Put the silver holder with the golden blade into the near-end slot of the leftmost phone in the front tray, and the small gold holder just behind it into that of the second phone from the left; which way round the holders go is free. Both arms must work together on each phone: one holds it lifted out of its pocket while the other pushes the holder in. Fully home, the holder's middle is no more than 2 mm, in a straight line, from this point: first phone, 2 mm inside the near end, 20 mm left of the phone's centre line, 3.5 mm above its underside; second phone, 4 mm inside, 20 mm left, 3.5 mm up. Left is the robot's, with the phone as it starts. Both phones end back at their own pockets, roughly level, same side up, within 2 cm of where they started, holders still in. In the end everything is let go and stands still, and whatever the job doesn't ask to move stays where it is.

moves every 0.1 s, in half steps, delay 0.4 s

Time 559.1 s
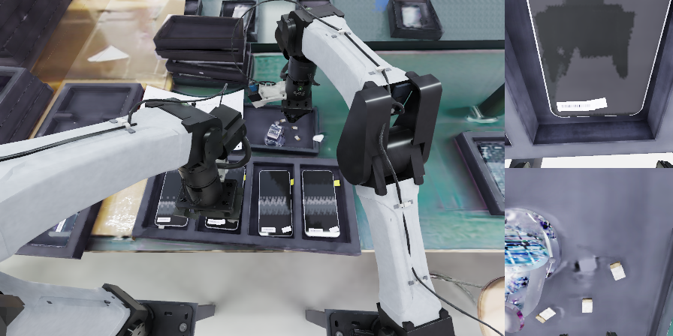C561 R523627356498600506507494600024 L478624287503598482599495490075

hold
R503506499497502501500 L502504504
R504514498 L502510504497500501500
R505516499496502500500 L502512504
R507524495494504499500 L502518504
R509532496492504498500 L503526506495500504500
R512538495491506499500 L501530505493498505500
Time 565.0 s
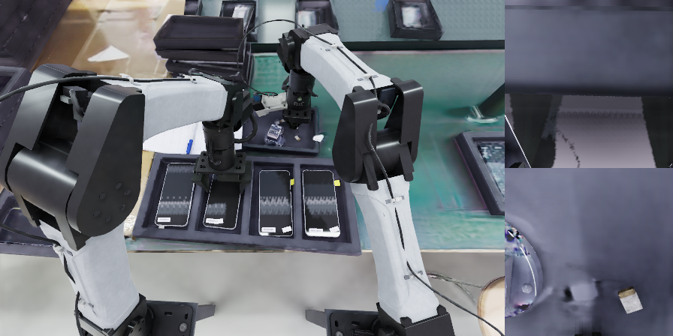C561 R525637357499600500511500599007 L480636309497596471600502496080

R500510488 L501504510501502498484
R500510488 L501504510501502498484
R500510488 L501504510
R500510488 L501504510
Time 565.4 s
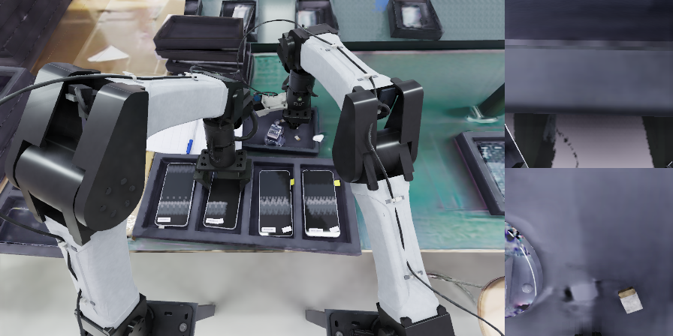C561 R525637357499600500511500599007 L480636309498596470600501496077

R500510488 L501504510
R500510488 L501504510
R500510488 L501502510
R500508488 L501504510
R500510488 L501504510
R500500493498500499494 L501492505
R499490497502500501494 L502482501
R499480497 L502472501504500498490
R499470497503500502494 L501462505509500496490
R499458497503516502494 L501450505510500494490
R499444497503532502494 L500438507513500494490
R499432502507544504494 L500428507517500494490
R493422519515552506494 L499426509520502493490
R491416520518554508494 L497432512515490495490
R487410522523556509494 L494442515511480497490
R486406517522556510494 L493452519506466497490
R485394514522556510494 L490456525506456497490
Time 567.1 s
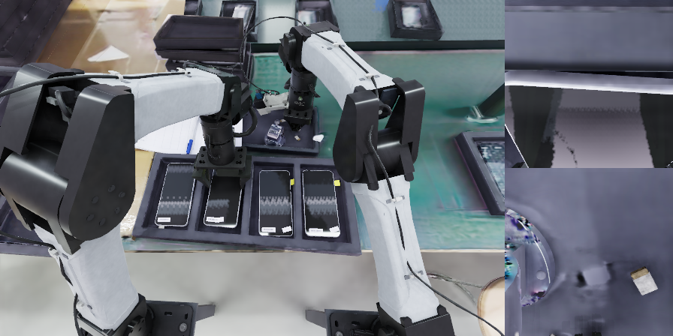C561 R527635353501600496528504596007 L481630309501597474600498496077

R482388511521556512494 L489458526505450496490
R477384508520556514494 L490460525504448498490
R474384506520556514494 L492462526502446497490
R468384503519556515494 L492464526502444497490
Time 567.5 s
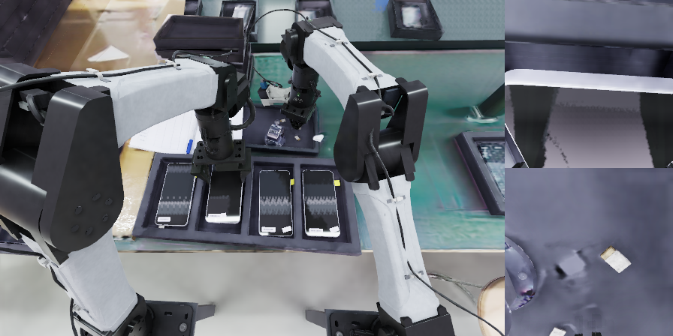C561 R527633354501600497553502585007 L481626311506597475600496507077

R463386500519556515494 L490468525502442497490
R460390498519554515494 L490468525503442495490
R460394493517554514494 L492468526503442495490
R461400484511554513494 L492466526503442495490
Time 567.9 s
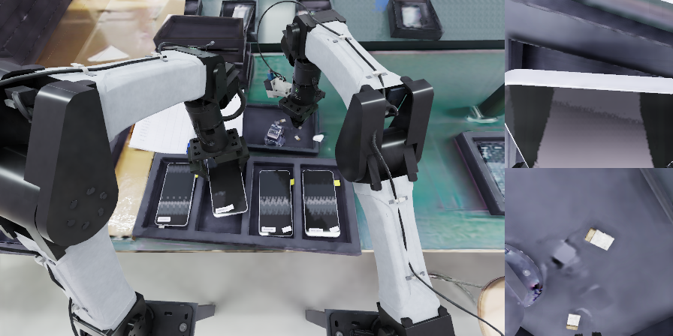C561 R527629351499600494575504566007 L481625314513596477595495531077

R457408478510554515494 L491464523503442495490
R456414477512554516494 L491464523506442494490
R456410477514554515494 L490462522506442494490
R455406478517554514494 L489464515503442495490
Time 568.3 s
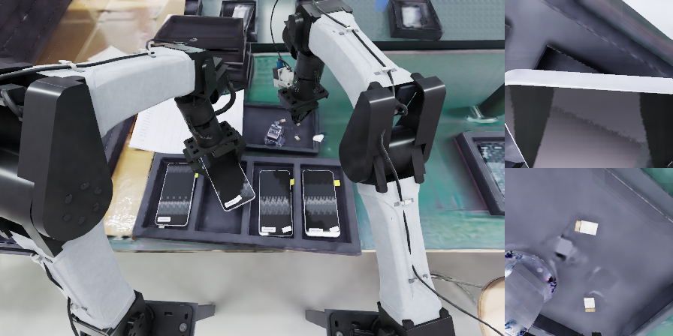C561 R525624350496600496591506542007 L480624318521596479583494555077

R455408478519552515494 L487468511500442496490
R457412475519552515494 L487472511500442496490
R459416474517554514494 L486470513501442494490
R461416475517554514494 L486470513501442494490
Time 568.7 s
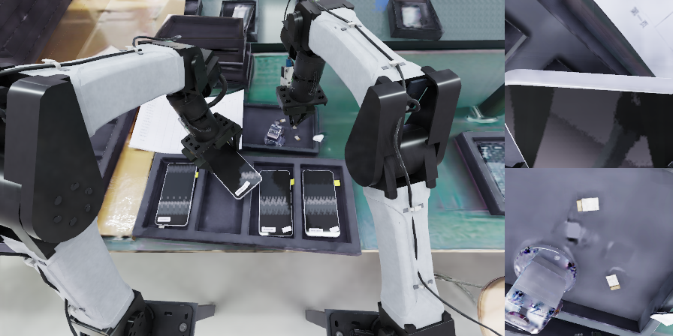C561 R522621346492600495599508515007 L480622323528595488565490575077

R461418475517554514494 L486468513501440494490
R462418473517554514494 L485470510501440494490
R462418473519554515494 L484470512503440495490
R464418474520554514494 L484470512503440495490
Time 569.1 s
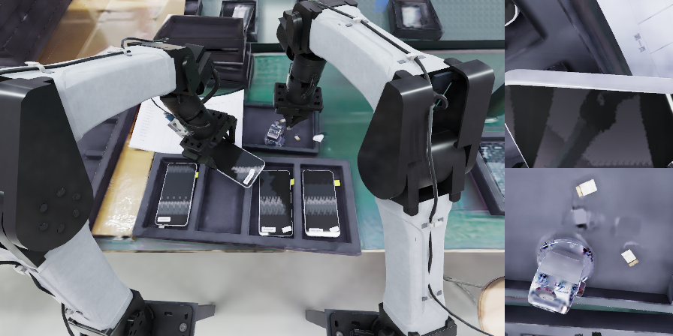C561 R518618342489599501599511488007 L480622326532595497543488589077

R465418473520554514494 L483470513503440495490
R467420474521554512494 L480472511502440497490
R471426474520554509494 L478474506503456499490
R476430477519554507494 L478476501501470503490
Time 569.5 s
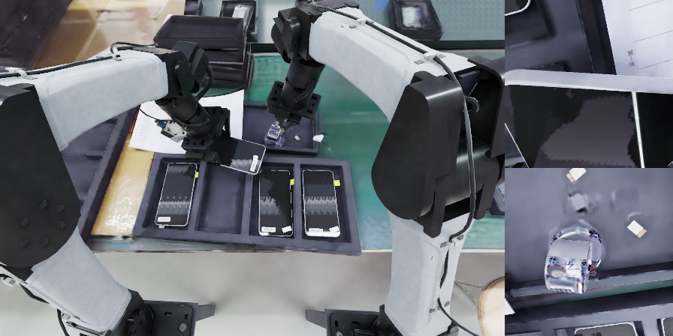C561 R514615339487599507591515462007 L480621330535593507518486597077

R483434486518540506494 L479478500502482504490
R486438488519538504494 L482478499505488503490
R488442489520536502494 L482478499505492503490
R487442486520534502494 L482478499505492503490
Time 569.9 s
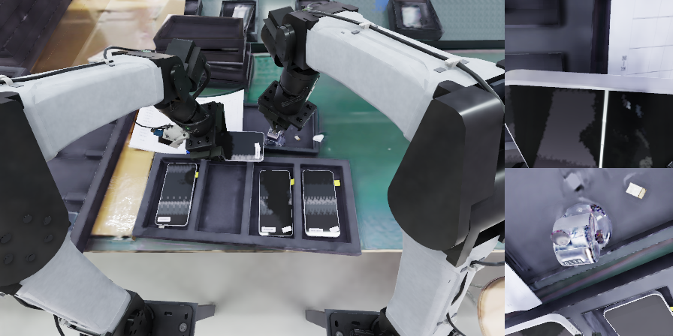C561 R510612334486598512577519440007 L479620331535593514497486599077

R485442487520534502494 L484482500505494503490
R486442488520534502494 L489490498
R486442488520534502494 L495500497
R491442492521526503494 L498504496
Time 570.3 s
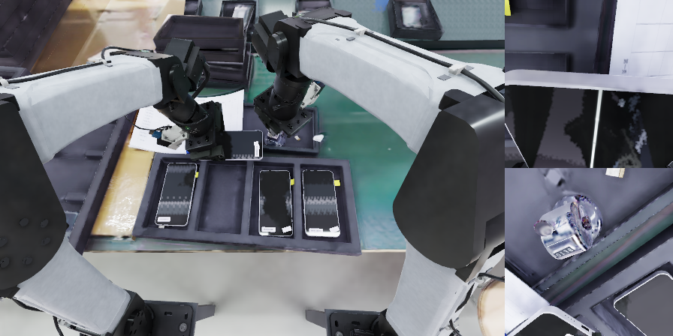C561 R508612332490598515565518426007 L478618332534593516494485599077

R492440498521516503494 L499502497
R496440500520508502494
R496440500520504502494
R493440500520500502494
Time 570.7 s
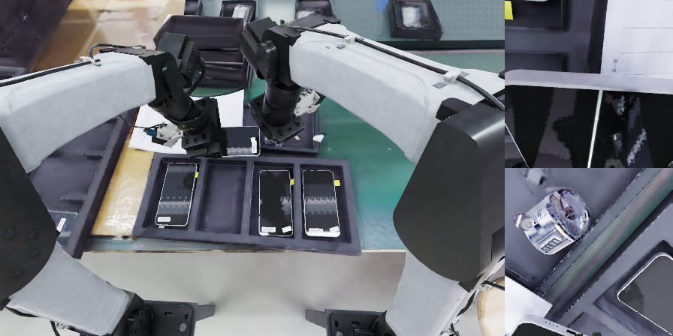C561 R506612330493598516552517417007 L477617332533593518492484598077

R493440500519498504494
R496446500517498503494
R499460502512498503494
R500480500506500501494
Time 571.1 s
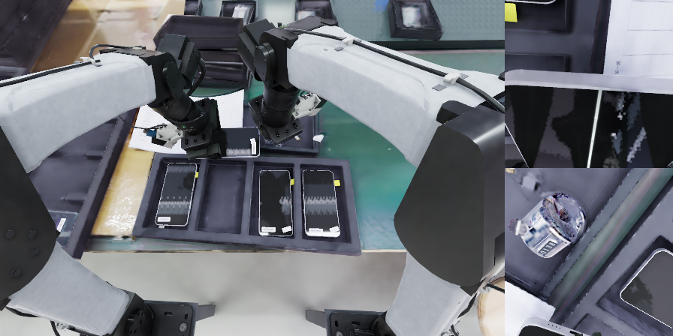C561 R507612330495598518548518414007 L477617331533593517492484598077

hold
hold
hold
R497524494492504498494
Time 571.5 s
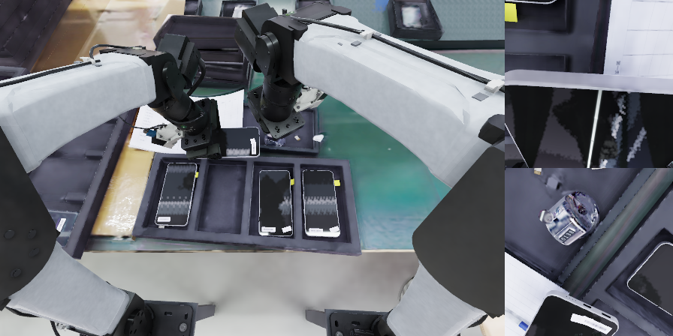C561 R506605330493597525549525416007 L477617331533593517492484598077

R496540491489508496494
R497548489484508495494
R499558490483506493494
R500562493482504492494
R501558494483502493494
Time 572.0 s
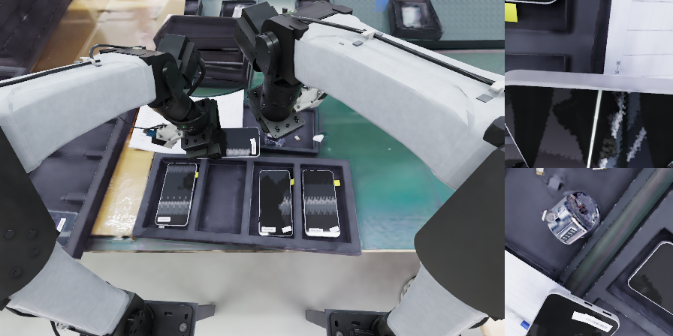C561 R506605330493597525548525416007 L477617331533593517492484598077

R501552494485502494494
R501544494487502495494
R501540494487502495494
R501542494488500493494
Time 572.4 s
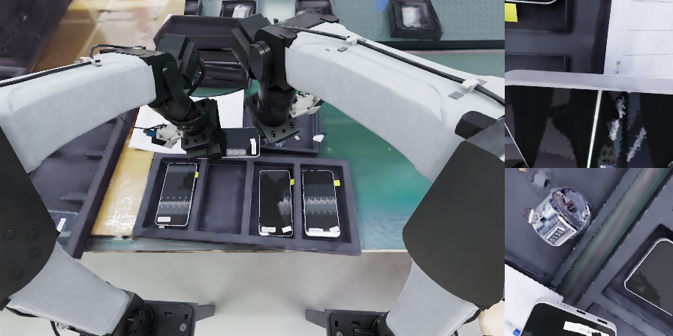C561 R505610329496598520546520414007 L477617331533593517492484598077

R501544494488500493494
R500540496490500494494
R503536495490500494494
R503532495491500495494
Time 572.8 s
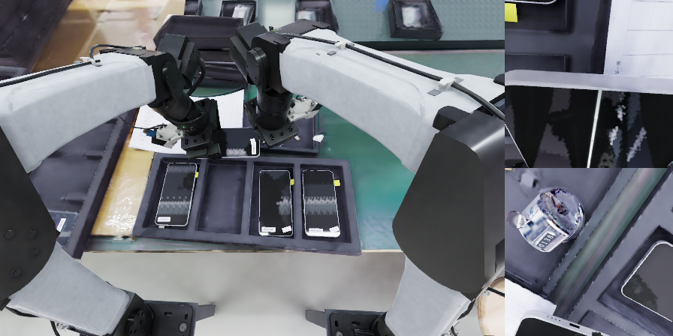C561 R505613329497598518546517413007 L477617331533593517492484598077

R502528497491500495494
R502528497491500495494
R502528497491500495494
R502526497493500496494
